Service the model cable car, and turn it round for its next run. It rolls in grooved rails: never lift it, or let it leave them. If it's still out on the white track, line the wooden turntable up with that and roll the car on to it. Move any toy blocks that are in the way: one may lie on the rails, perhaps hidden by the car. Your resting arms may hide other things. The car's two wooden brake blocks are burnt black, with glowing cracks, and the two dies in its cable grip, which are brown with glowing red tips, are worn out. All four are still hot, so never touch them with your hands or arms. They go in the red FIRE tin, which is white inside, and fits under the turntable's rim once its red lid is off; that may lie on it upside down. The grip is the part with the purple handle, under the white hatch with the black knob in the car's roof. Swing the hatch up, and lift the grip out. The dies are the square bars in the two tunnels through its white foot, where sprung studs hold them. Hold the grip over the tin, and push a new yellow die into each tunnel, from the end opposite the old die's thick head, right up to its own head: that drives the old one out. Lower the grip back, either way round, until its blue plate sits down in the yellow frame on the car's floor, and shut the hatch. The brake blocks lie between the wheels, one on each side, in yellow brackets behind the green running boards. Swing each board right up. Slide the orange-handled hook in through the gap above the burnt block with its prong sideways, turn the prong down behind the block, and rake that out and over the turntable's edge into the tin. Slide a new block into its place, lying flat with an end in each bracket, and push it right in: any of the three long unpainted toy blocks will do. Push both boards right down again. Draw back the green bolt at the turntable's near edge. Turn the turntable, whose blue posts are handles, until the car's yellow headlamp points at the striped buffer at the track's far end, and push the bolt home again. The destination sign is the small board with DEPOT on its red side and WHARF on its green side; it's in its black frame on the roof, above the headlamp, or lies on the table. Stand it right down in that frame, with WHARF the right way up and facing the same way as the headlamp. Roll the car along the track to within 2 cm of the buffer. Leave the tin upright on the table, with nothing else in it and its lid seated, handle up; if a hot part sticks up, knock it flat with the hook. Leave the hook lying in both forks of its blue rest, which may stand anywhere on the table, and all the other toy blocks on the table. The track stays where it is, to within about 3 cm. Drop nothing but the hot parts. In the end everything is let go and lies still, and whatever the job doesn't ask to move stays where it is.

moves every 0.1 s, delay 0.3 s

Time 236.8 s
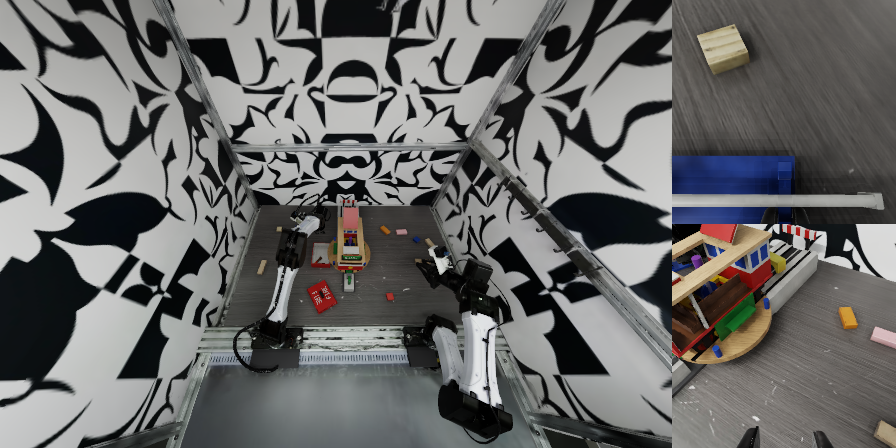C553 R580667334449545573582500557025 L446720411435567536545495589006

L498500498
L499500499
hold
L502499501
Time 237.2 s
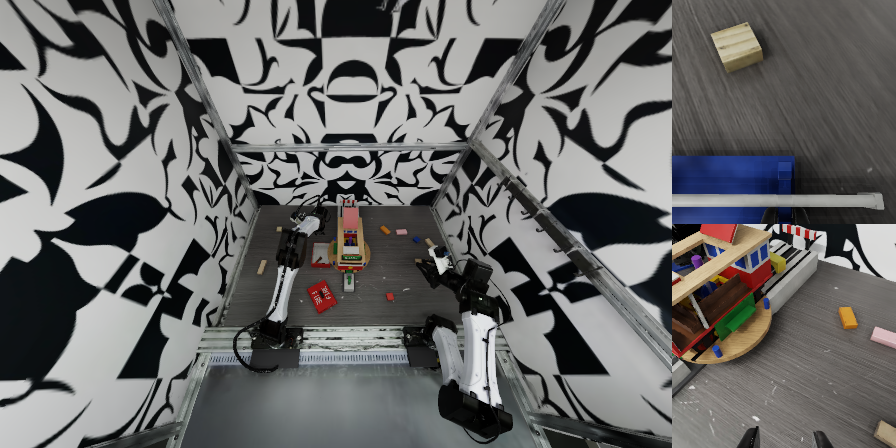C553 R580667334449545573582500557025 L445721409433566534544499590006

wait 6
L501499501500500499521
L501499501500500499521
L501499501500500499516
hold
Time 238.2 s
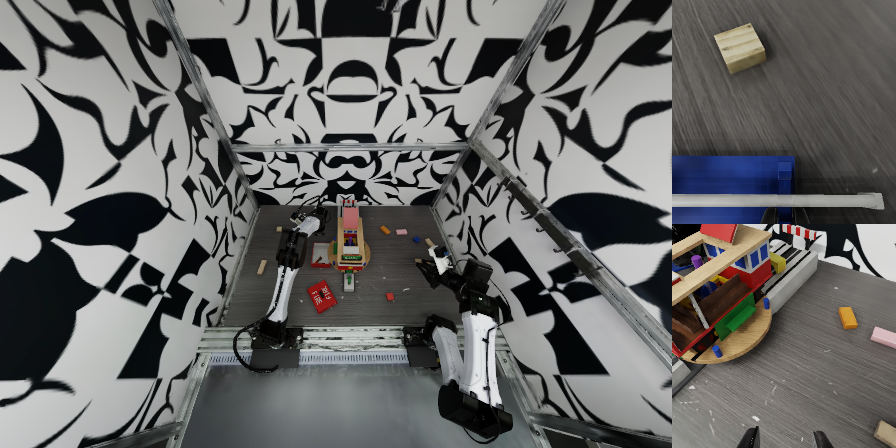C553 R580667334449545573582500557025 L445721409433566533544500590008

L500498501
L500498501
L500498501
L500498501
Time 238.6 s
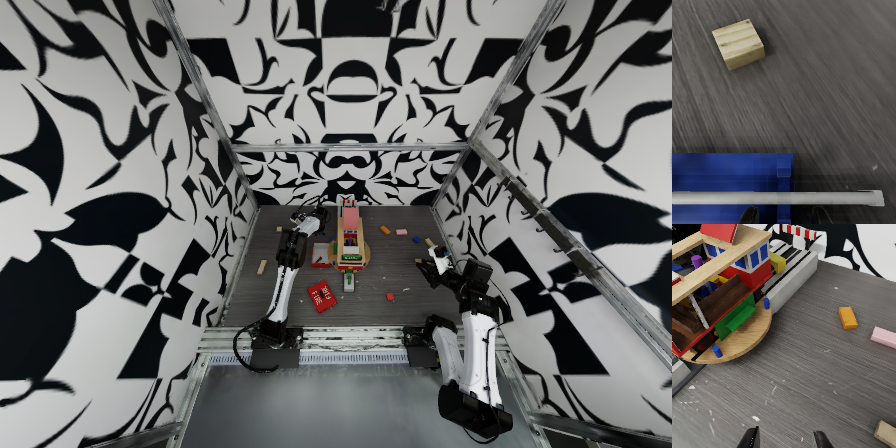C553 R580667334449545573582500557025 L445722408433567533545500590026

L500498501
L500498501
L500498502
L500498502
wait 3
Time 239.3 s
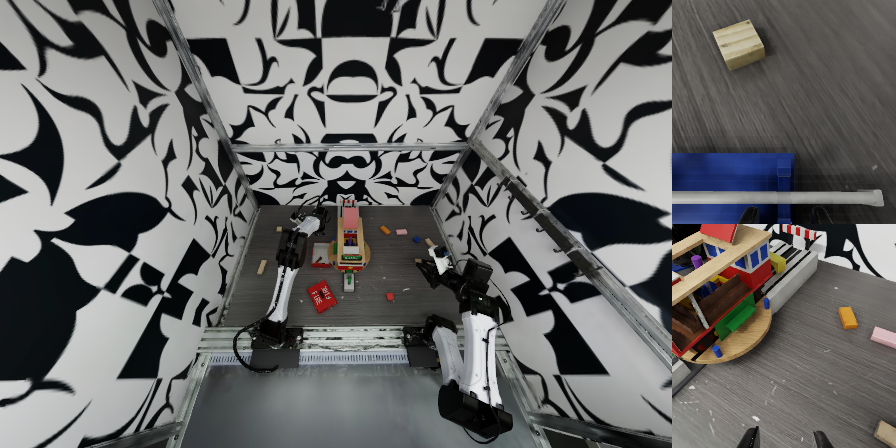C553 R580667334449545573582500557025 L445721409433567533545500590026

hold
L505491494498500501500
L510480489
L515474494499502499500
L519470501502504498500
L520460509506509494500
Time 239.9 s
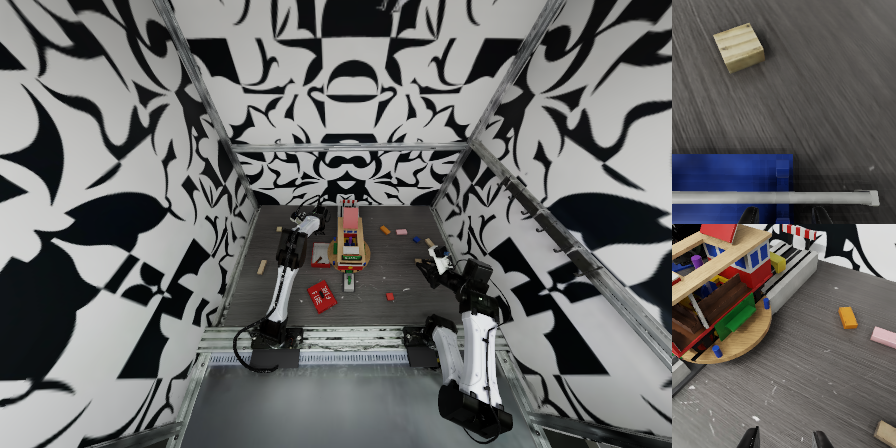C553 R580667334449545573582500557025 L445720408433567533544501590026

L518453513508514491500
L515445508510521487511
L515443504511527485511
L512450499511534482505
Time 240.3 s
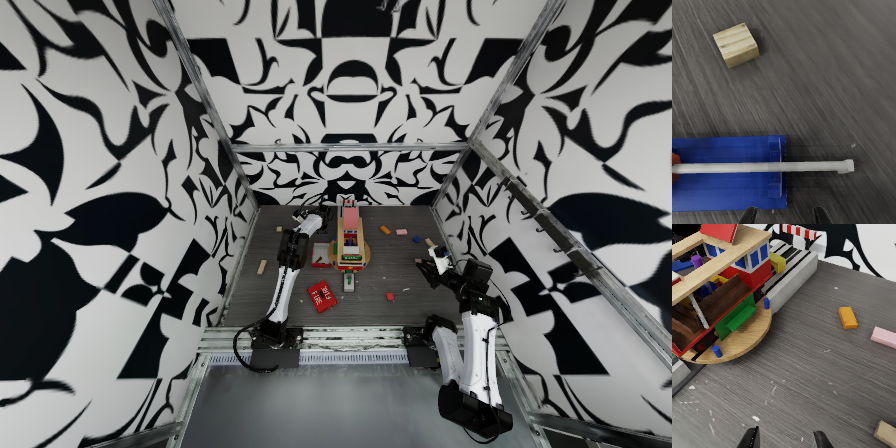C553 R580667334449545573582500557025 L450715408436568535548500588026

L509456502513538481500
L502467497514541480500
L499474493515543480500
L498481490516544480500
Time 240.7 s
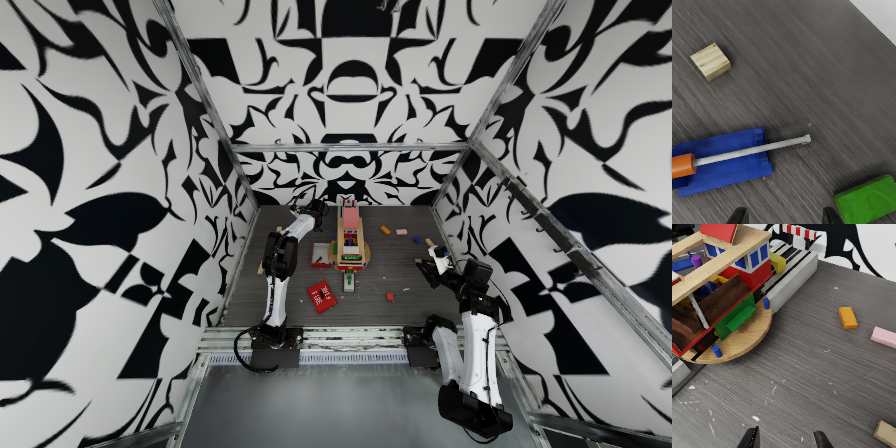C553 R580667334449545573582500557025 L452700404457574552566487574036

L498482490517544481500
L499485490518544481500
L500488488519544482500
L500493483519544482500
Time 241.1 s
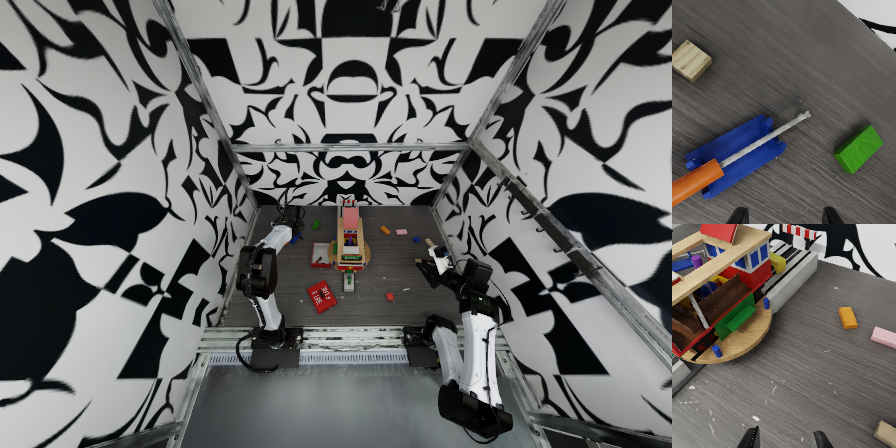C553 R580667334449545573582500557025 L444697396492576564581467548036

L499497478519545482500
L494503475518542481500
L488514473516540481500
L484523477513533482500
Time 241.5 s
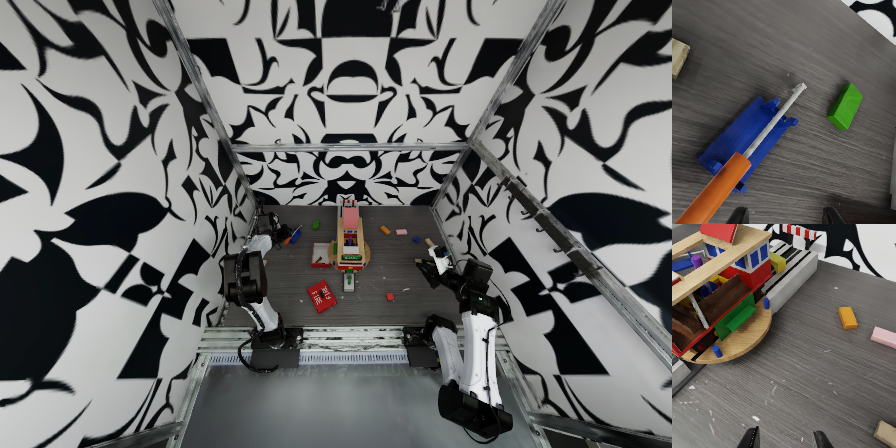C553 R580667334449545573582500557025 L436700390528569566583448519036

L481521484513527483500
L487509493514520487500
L492502497513514490500
L502496497510510493500
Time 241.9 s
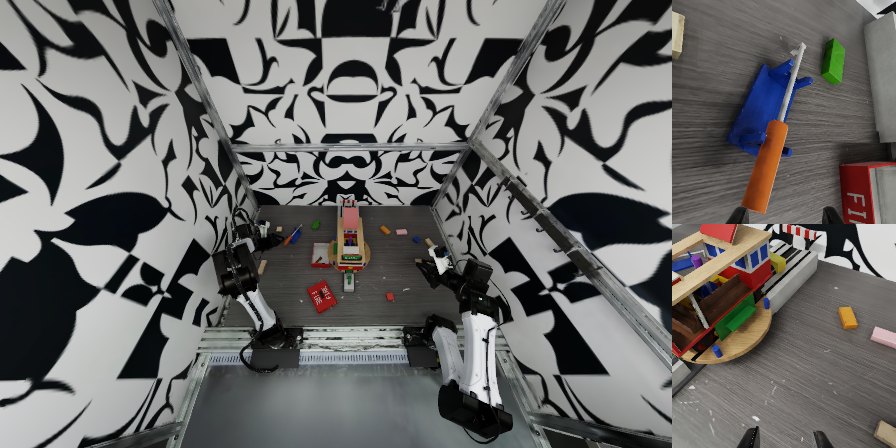C553 R580667334449545573582500557025 L425708383557558559574434493036

L506493498509508494500
L507493499507506495500
L506494500506504495500
L505495500505503495500
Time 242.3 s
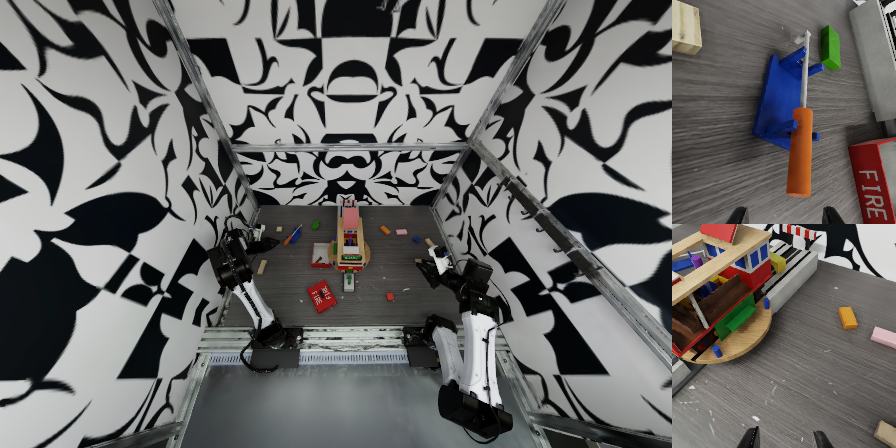C553 R580667334449545573582500557025 L420712382566550555569430481036

L505496500505503495500
L504497500504502496500
L502498500503502497500
L501498501
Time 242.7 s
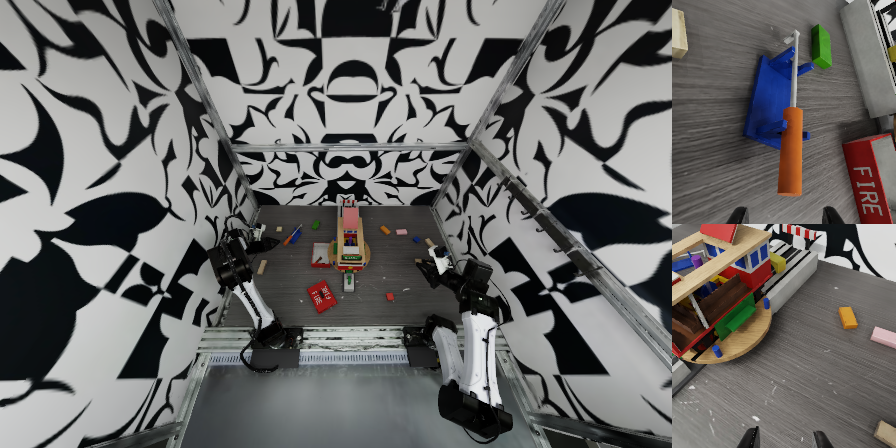C553 R580667334449545573582500557025 L421711382568548555568430478036

hold
hold
hold
hold
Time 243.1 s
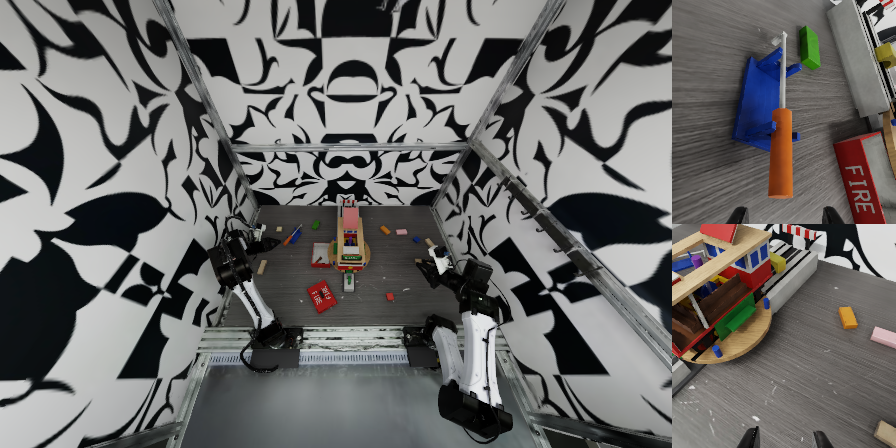C553 R580667334449545573582500557025 L422710382571544555565428475036

hold
L510507513501500502500
L520515524502501503500
L523517524
L523517517
L514514510497498501500
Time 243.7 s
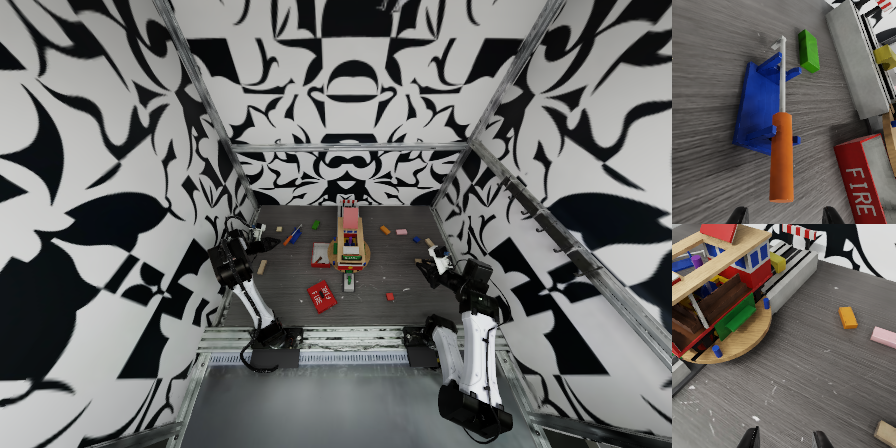C553 R580667334449545573582500557025 L422711383571543556565429473036

L508513505496497501500
L506514502495497501500
L507515500495498501500
L508515499495498501500
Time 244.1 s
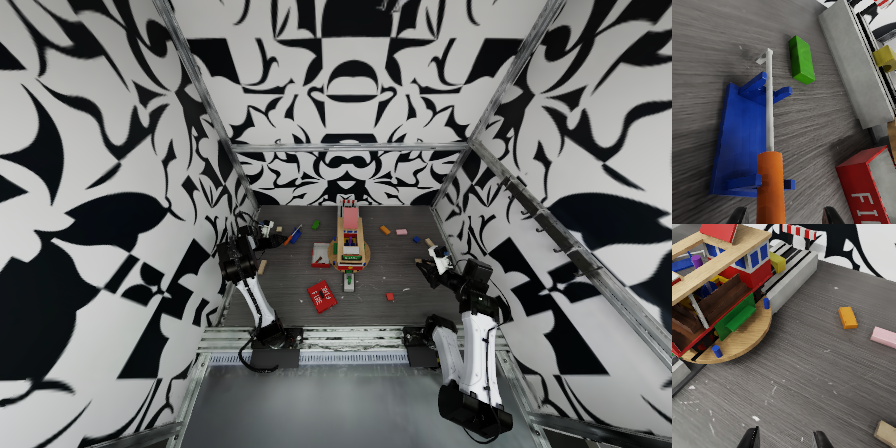C553 R580667334449545573582500557025 L429713389573542555564430468036

L507514498495499501500
L506513497495498501500
L504512497495498501500
L504511497495498502500
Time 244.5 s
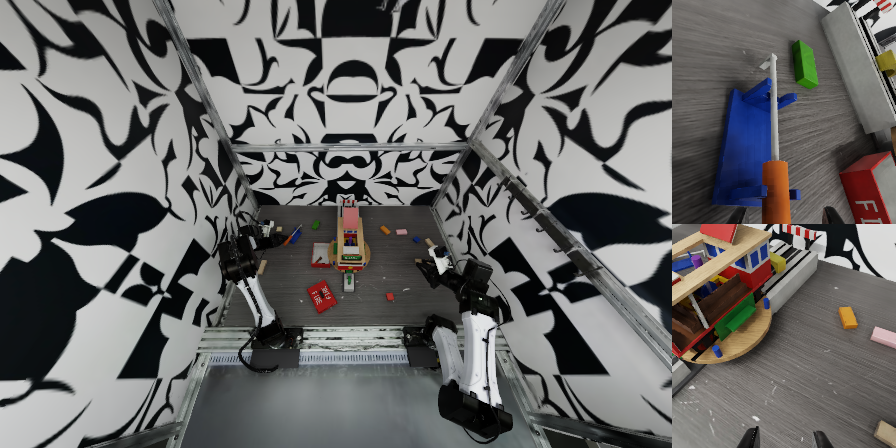C553 R580667334449545573582500557025 L430714390572541555564430469036

L504511497495498502500
L504510497496499501500
L502506498
L500503499
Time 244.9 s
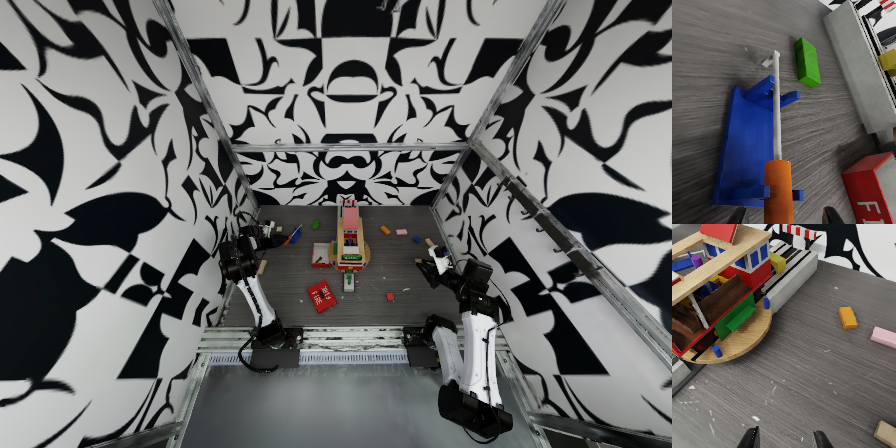C553 R580667334449545573582500557025 L430715390572542555564429470036

hold
hold
hold
hold
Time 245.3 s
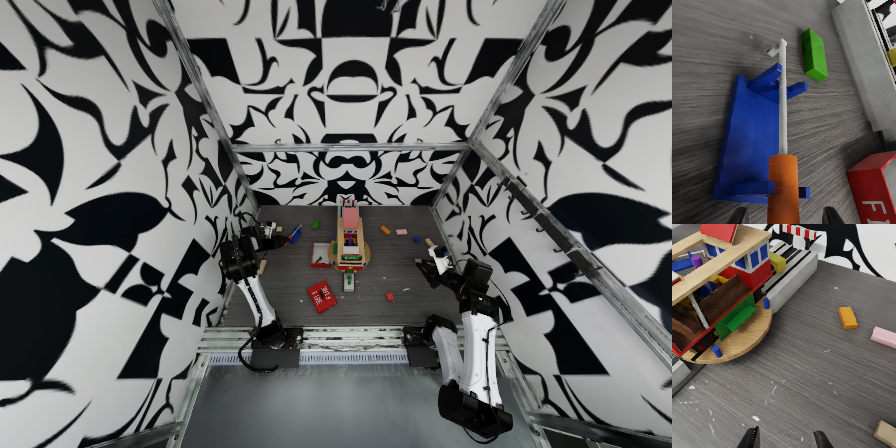C553 R580667334449545573582500557025 L431717390571544554565429473036

L500500500500500500464
L500499500500500500464
L500499500500500500485
L500499500500500500486
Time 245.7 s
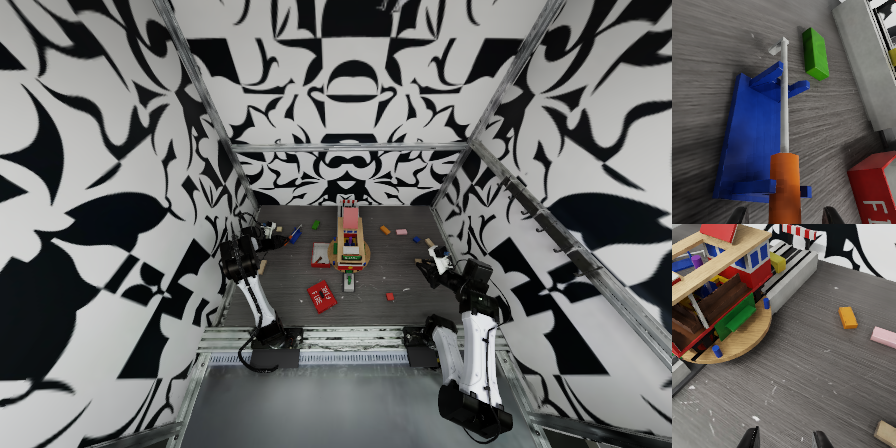C553 R580667334449545573582500557025 L431717390571545554565429473026

L500500500500500500486
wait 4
L501496499
L501493498498500499490
L500488499499500500490
L500482500500500500490
L500482500
L500482500
L499482502
L499483502
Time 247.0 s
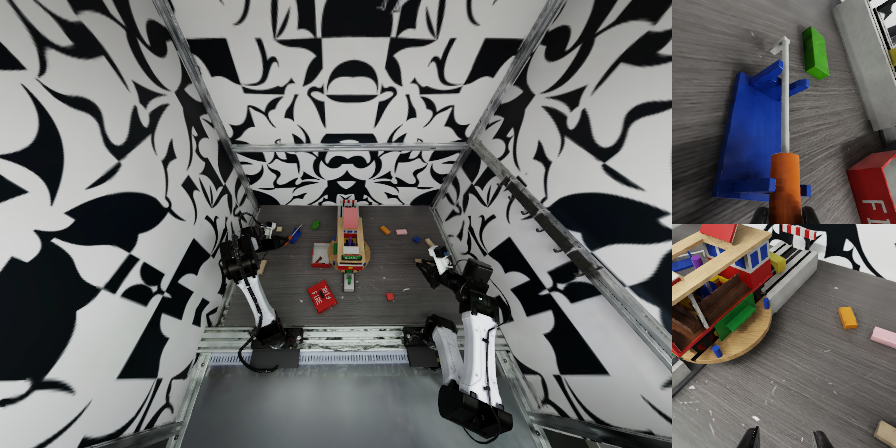C553 R580667334449545573582500557025 L431717389571545554565429474015

L499483502
L499483502
L499484503
L498486504503500501490
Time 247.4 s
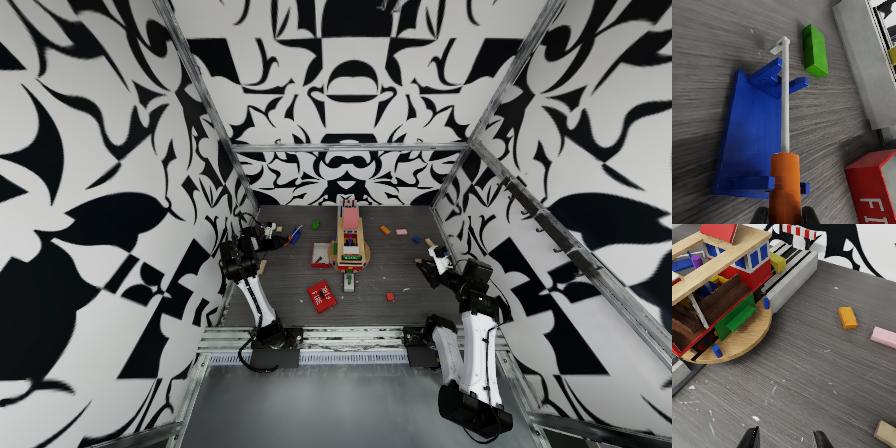C553 R580667334449545573582500557025 L431717389571545553565428474015

L498491504503500501490
L499497503
hold
hold
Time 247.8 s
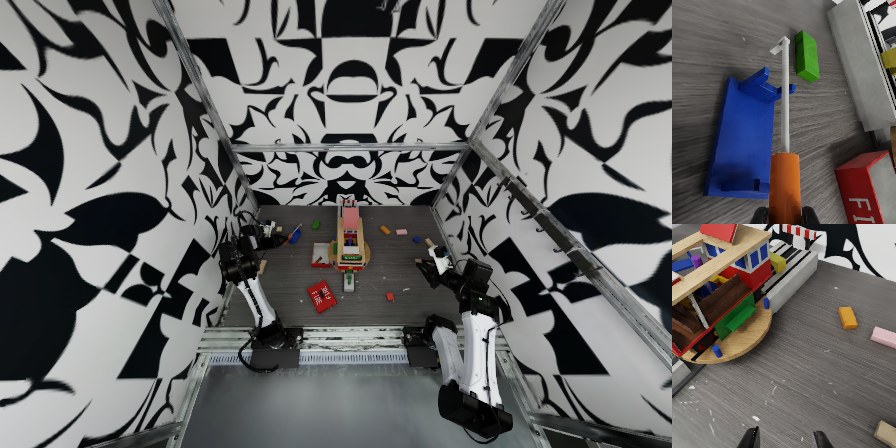C553 R580667334449545573582500557025 L431713389571545554565429474015

hold
L501487500509505505490
L501474499516509511490
L501461492529514519490
L500453485538517524490
L503462475542520527490
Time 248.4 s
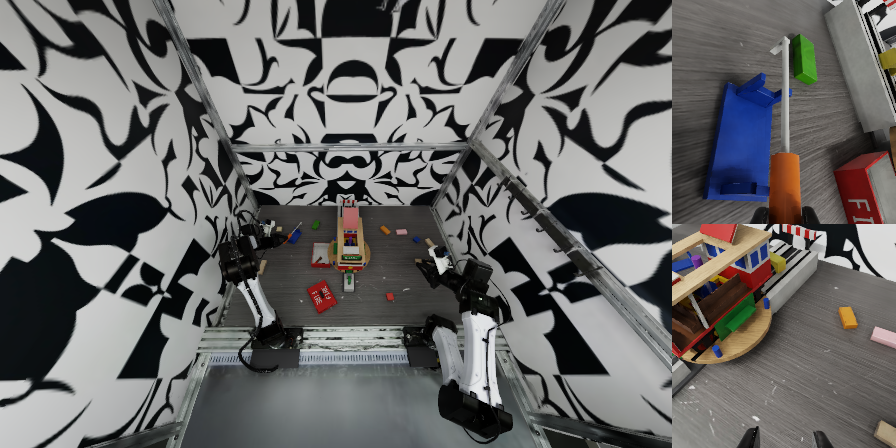C553 R580667334449545573582500557025 L431712389571545554566431471016

L507478466542521528490
L509494462541521528490
L511500462542521528490
L512500465544521529490
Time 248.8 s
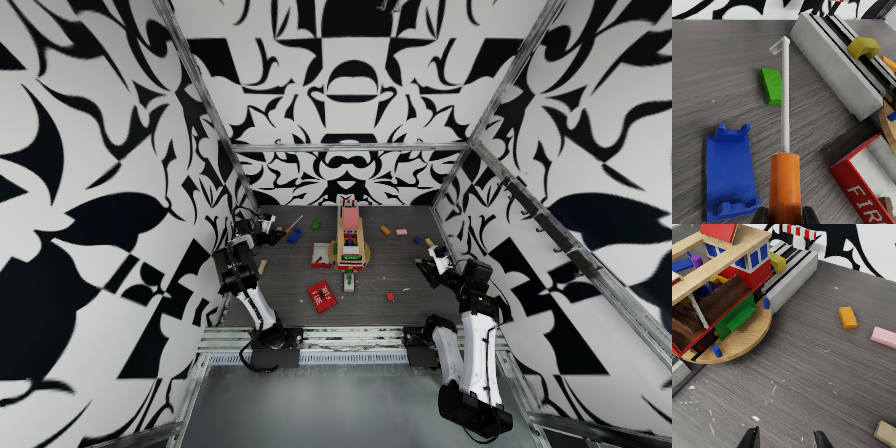C553 R580667334449545573582500557025 L432697386569541559572464440016

L513499467546521530490
L515500471548521531490
L517502474548520531490
L524510477542517527490
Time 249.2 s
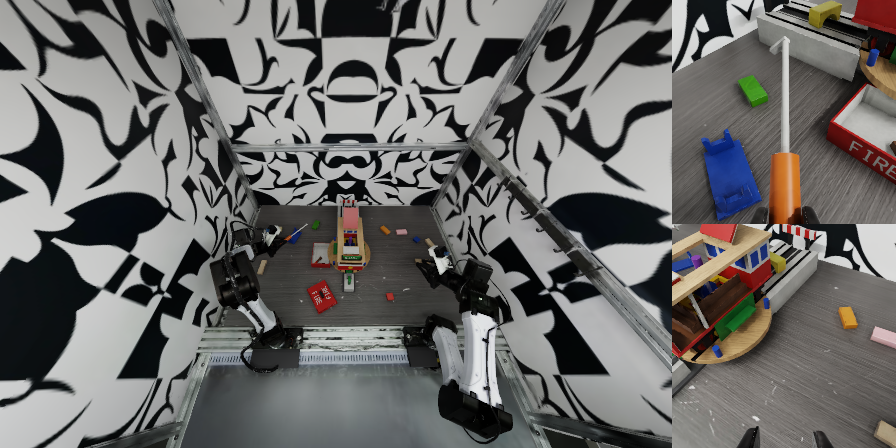C553 R580667334449545573582500557025 L435696374570538560562510422016

L530516478536515523490
L536521482525512515490
L538522486516509509490
L530520491508506504490
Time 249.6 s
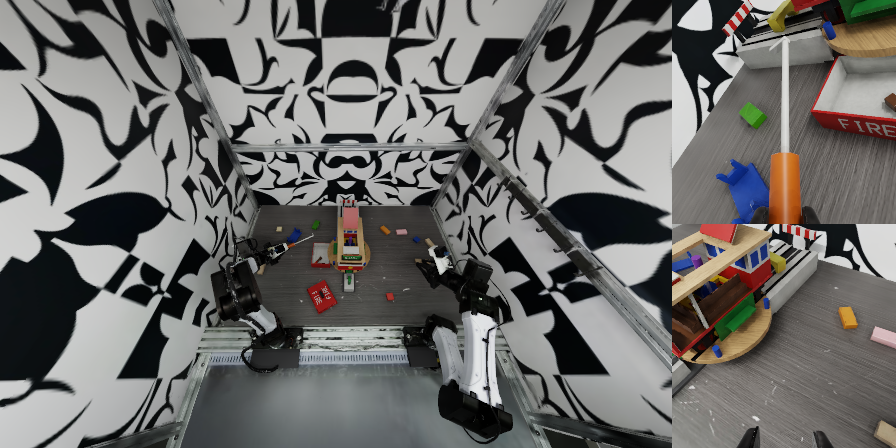C553 R580667334449545573582500557025 L441698365571533563539556427016

L522520493502503502490
L510517496
L504515496497498499490
L501513497496498499490
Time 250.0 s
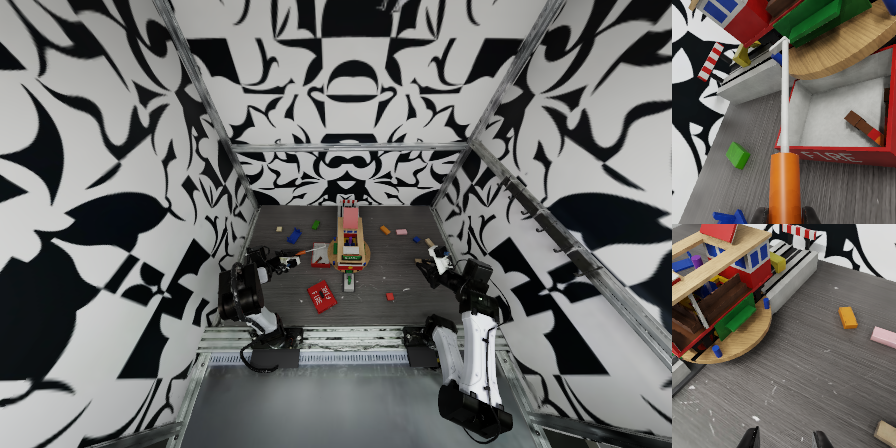C553 R580667334449545573582500557025 L453703360576529559524571434016

L501514496495498499490
L501514495495498498490
L501514495494498498490
L501512496495499499490
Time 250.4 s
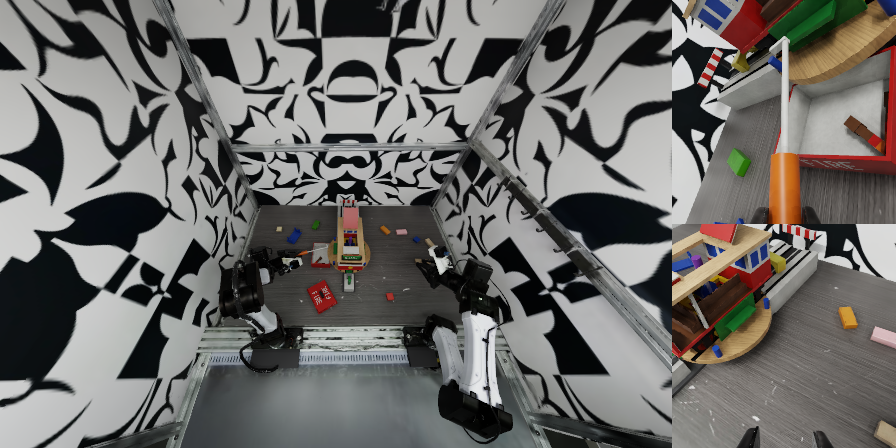C553 R580667334449545573582500557025 L454704360576528559523573436016

L500506498
L500503499
L501502499
L501502499
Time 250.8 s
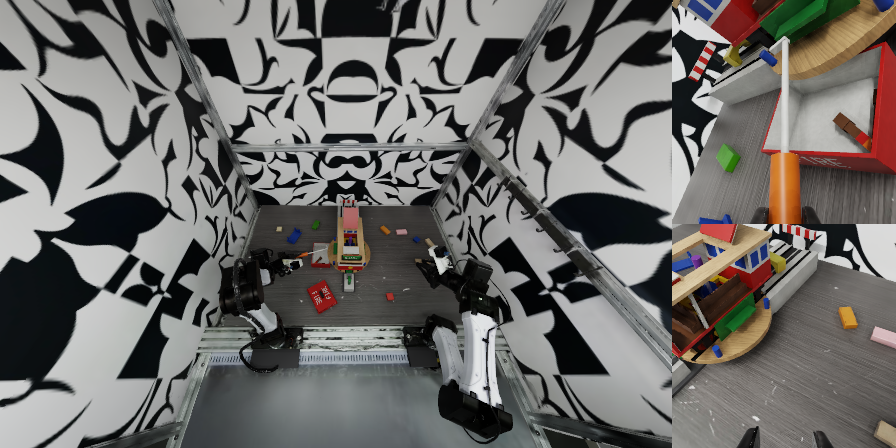C553 R580667334449545573582500557025 L455706359575530559524571434016

L501502499
hold
hold
hold
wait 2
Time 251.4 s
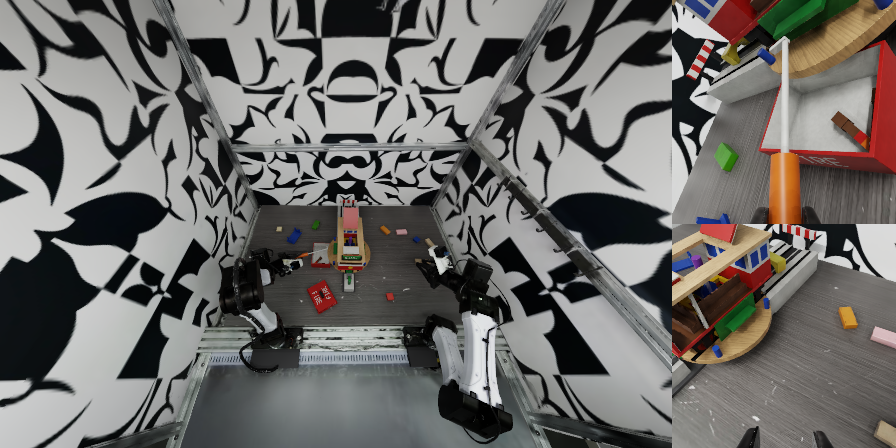C553 R580668334449545573582500557025 L455707359575530559524570433016

L500505500499499503490
L499510500497498507490
L504508500498499508490
L508503500500501508490
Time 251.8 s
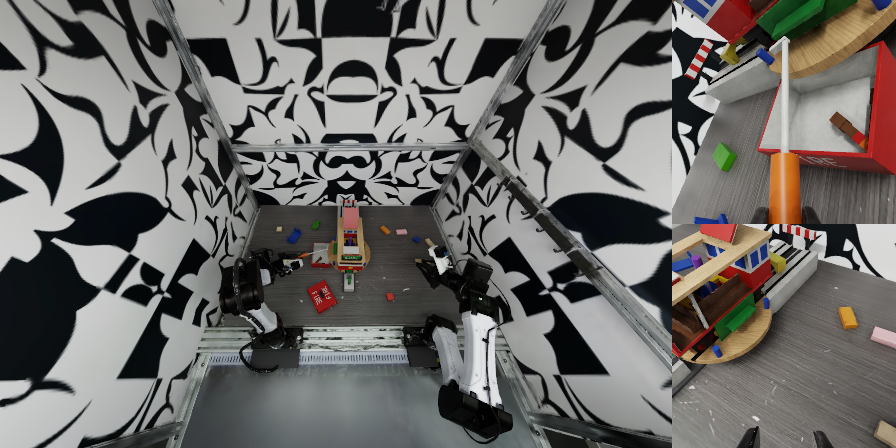C553 R580668334449545573582500557025 L455707359575530559524570433016

L506497501503501506490
L502493503504500504490
L498493504504499503490
L498493503504500502490
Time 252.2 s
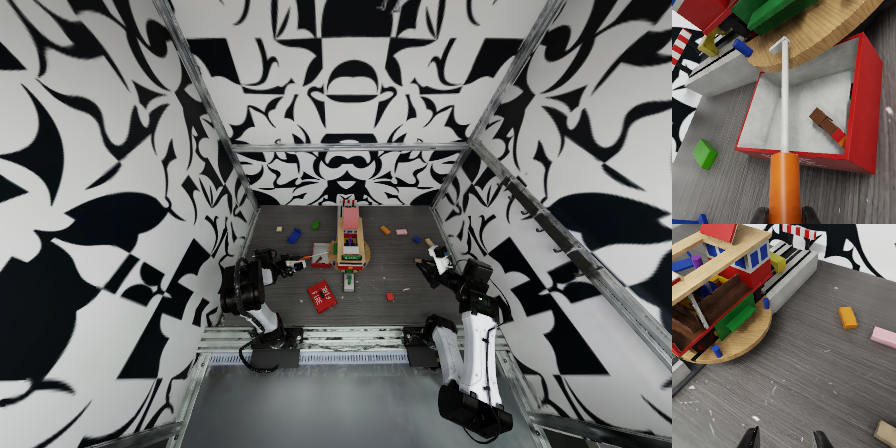C553 R580668334449545573582500557025 L457711358574537557520567429016

L499492502504500502490
L499492502504500502490
L499493502503500501490
L499497501
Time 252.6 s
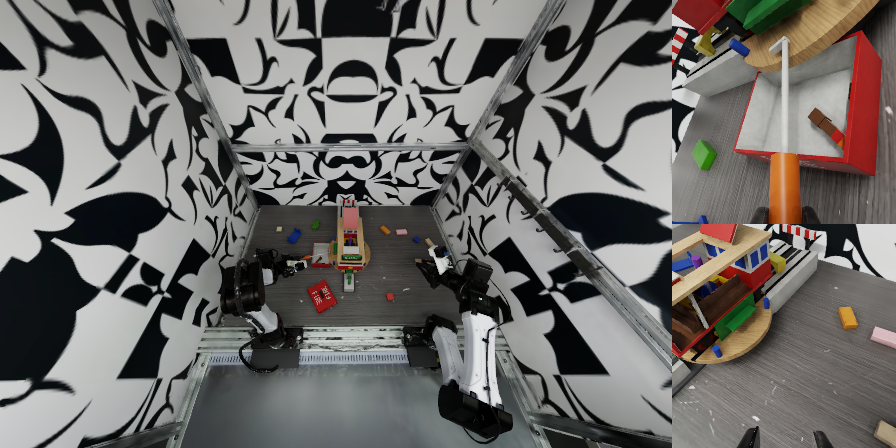C553 R580668334449545573582500557025 L457711358573539557519568429016

hold
hold
L504499503500499500490
L509498505501498500490
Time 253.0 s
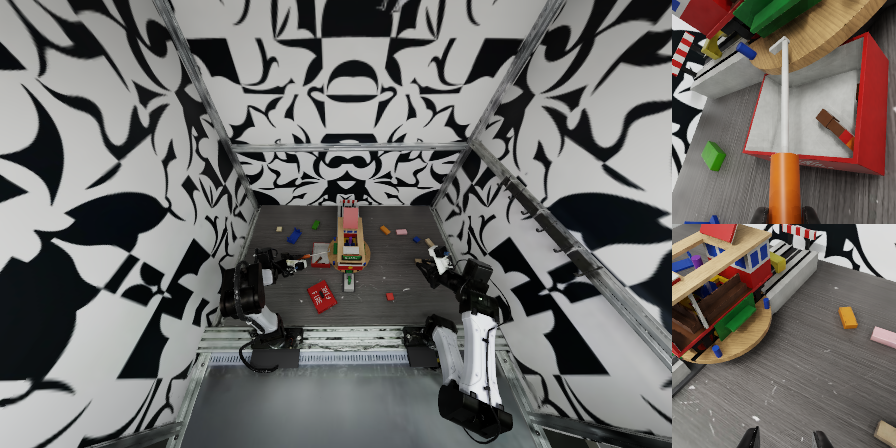C553 R580668334449545573582500557025 L457709359572538558518570431016

L515499502500498500490
L517500500499499499490
L513498499
L508494501
L501490503
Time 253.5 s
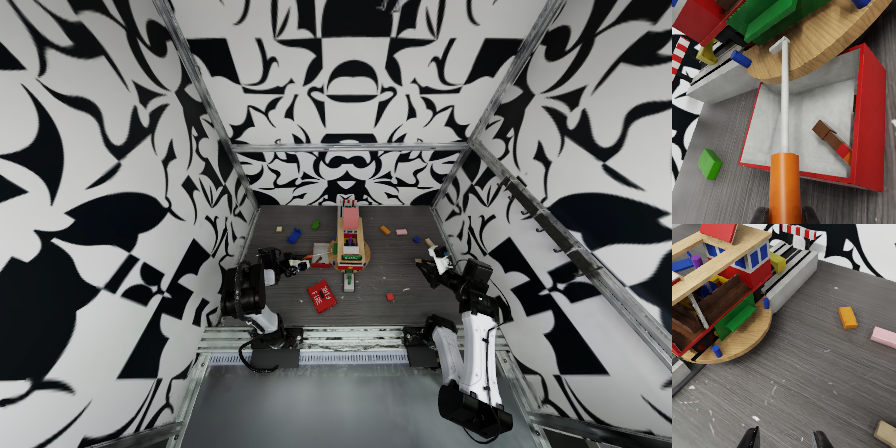C553 R580668334449545573582500557025 L461710358573539557517570431016

L497488505503497500490
L497491505
L497495503
L498498503
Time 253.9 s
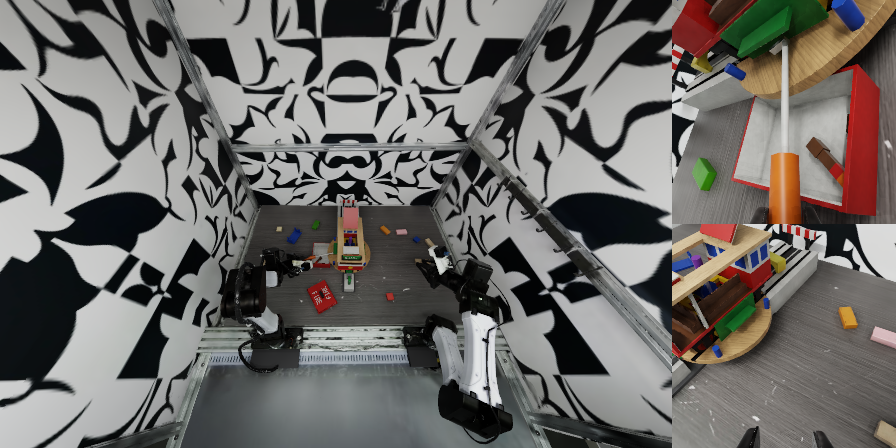C553 R580668334449545573582500557025 L464709358573539557517570431016

L498498502
L499498502
L499498502
L499498502
L499498502
L500498502
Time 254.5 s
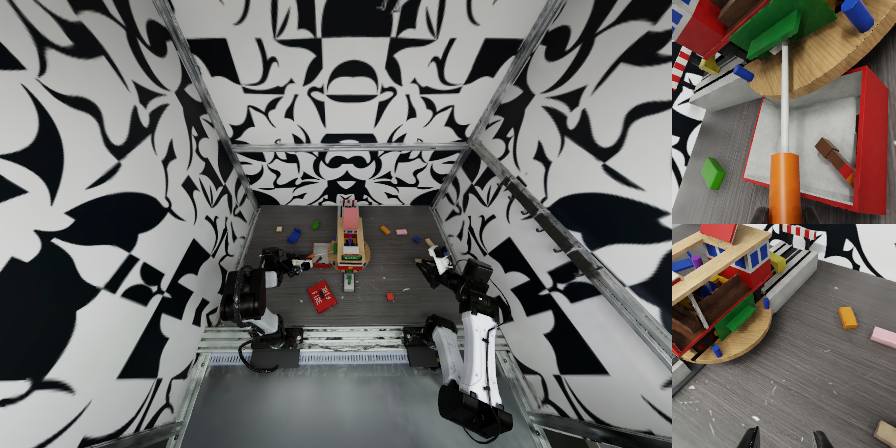C553 R580668334449545573582500557025 L464708358572538558517571432016

L500498501
L500498501
L499498501
hold
